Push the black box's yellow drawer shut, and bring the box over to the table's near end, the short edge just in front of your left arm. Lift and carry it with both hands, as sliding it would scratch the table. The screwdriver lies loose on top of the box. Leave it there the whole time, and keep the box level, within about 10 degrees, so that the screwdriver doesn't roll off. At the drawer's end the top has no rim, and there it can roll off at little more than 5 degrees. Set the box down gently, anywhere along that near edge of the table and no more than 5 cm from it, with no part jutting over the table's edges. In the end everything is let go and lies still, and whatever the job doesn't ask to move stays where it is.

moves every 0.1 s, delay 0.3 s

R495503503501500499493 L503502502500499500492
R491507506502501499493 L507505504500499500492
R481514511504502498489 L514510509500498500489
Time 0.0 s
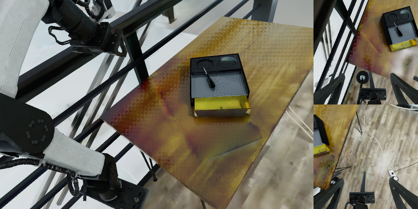C545 R619560300518587546590504458094 L452558378516588544592503461094

R474515514506504496492 L520515514500496500493
R477510514508506495495 L519515517500495500500
R480508516509508494492 L519516519501494499492
R482510519510510494492 L519516521502493499492
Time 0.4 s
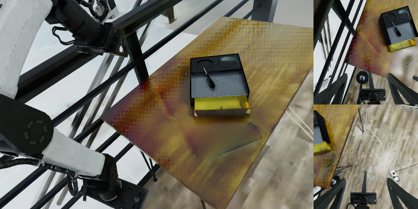C545 R612567303515588546592505461081 L456560378517588543591502460080

R477514520509509494500 L521517521502494499500
R485508516509510495500 L517513519502494499500
R487506517510511495492 L517514519502494499493
R486507518511511495492 L519514519502494499493
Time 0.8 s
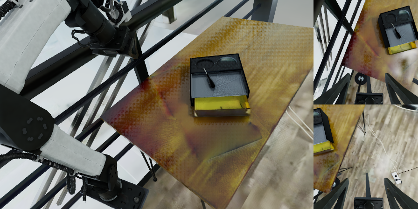C545 R601574308518586549592503461074 L463566382516589543592502462073

R479512519511510495500 L523517520501494500500
R484508515510509496500 L518515518501495500500
R486507517511510496492 L517516518501494500492
R484509519511510495492 L517516518502494499492
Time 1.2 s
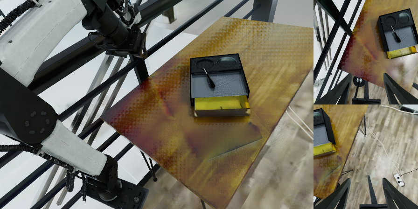C545 R592580313522583551591501459066 L469570387515589544593502464066

R478516521510509495500 L522518519502494499500
R484514518508509496500 L518517516501495500500
R485514519508510496492 L518517517501495500493
R483514520509510496492 L518517518502494500493
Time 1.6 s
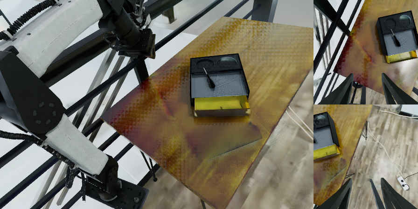C545 R583585318525579556591501458059 L475575391514589544594501466059

R477518521509509495500 L521519519502494500500
R484516517508508496500 L518517516502495500500
R485514517508509496492 L518517517502495499492
R483514518509509496492 L518517518502494499492
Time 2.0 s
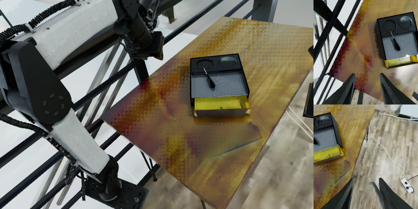C545 R576590322529576558589501455052 L480579394513589544595502469052

R476519520509508495500 L522520519502494500500
R481515517508507496500 L519517516502495500500
R483513517509508496492 L519514517502495499492
R482513519510508496493 L519511519504495498492
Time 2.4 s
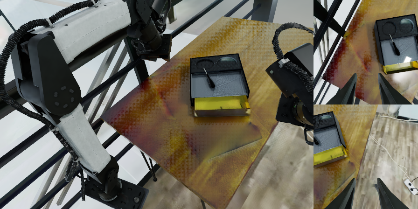C545 R566599328533573560588500452045 L487586398512589544596502472045

R476516521510507495500 L522513521504495499500
R480510519510506496500 L521509519504495499500
R480506521511507497492 L522508520504495498493
R478505524513507497492 L521508521505495498493
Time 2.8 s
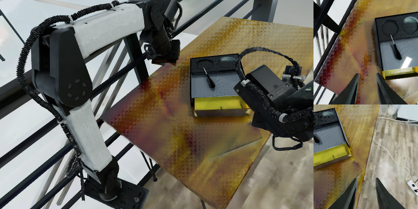C545 R558608332537571560587497450038 L492593401510590543596502474037

R473510526512507496495 L523511522505495498500
R480508519510506496500 L519509518504495498500
R482509519510506496500 L519510518504495498500
R482509520511507496500 L519510519504494498500
